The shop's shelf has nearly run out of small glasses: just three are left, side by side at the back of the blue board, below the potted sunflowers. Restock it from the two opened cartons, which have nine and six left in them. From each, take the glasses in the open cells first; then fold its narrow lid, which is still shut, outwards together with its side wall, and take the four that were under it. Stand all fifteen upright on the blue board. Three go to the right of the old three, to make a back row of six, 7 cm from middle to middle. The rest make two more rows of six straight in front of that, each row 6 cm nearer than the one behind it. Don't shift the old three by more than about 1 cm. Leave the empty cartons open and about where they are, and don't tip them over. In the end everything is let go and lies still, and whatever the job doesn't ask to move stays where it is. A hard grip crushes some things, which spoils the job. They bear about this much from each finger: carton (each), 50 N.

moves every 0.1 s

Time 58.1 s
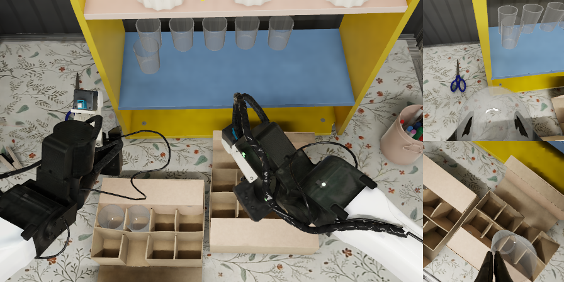C562 R518674320474589538582499558003 L453667344507554584600502491045

R574493518501502502500 L568481533507482498500
R573494517502501502500 L569483532507483498500
R572495517502501502500 L558488542505488498500
R570496518503500503500 L547494550503493499500
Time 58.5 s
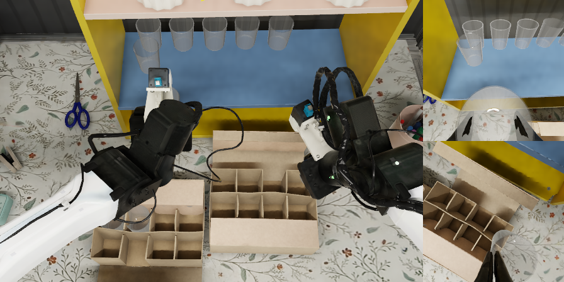C562 R541673327478589540587499549003 L477665353502551586600501498045

R559509521506500503500 L525499556502497500500
R548523523508501503500 L510500560502500501500
R525540520509500502500 L499502559
R509547520510499503500 L499502560501502501500
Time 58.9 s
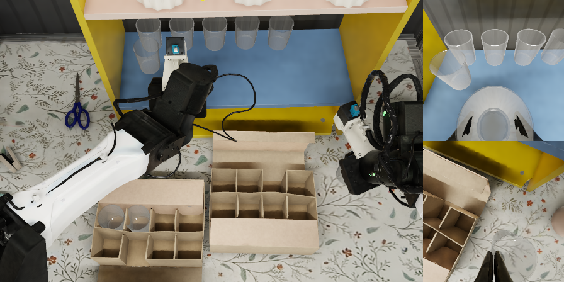C562 R562685332482589542591499540003 L482669374498551586600501502045

R499544515509498503500 L503503554502502500500
R498536511507498503500 L505505547503502500500
R497522507506498503500 L505508535503502500500
R497516503503498502500 L505508529503502500500
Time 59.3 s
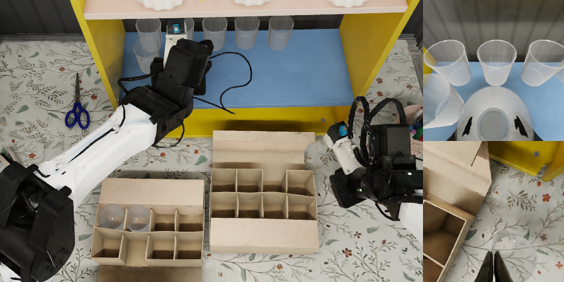C562 R562699331482589541591500541003 L482674387498552586600500502045

R498507503503499502500 L504506519503501500500
R498501503503499502500 L503503513503501500500
R499498504504499502500 L503500508503501500500
R499497503503499502500 L503500507
